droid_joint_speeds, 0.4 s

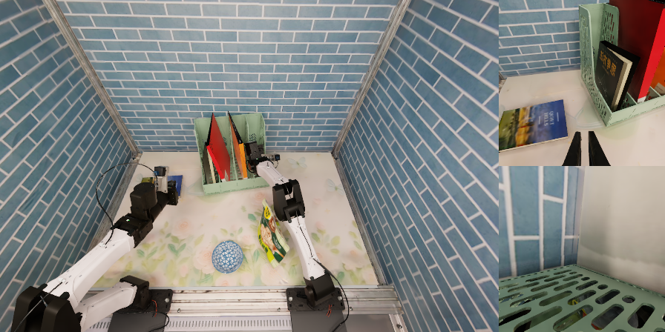R joints 21 156 135 -20 27 97, 662 -132 51, 78 -19 -59, -62 -11 -78, 91. L joints -16 61 38 2 -8 -3, 358 223 226, 92 -13 -36, -14 -99 0, 8. Camera -119 -56 899, 64 -2 -77, -1 -100 2

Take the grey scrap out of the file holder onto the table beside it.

[0.00, -0.03, 0.00, 0.04, -0.04, -0.01, 0.00, 0.00, 0.00, 0.00, 0.00, 0.00, 0.00, 0.91]
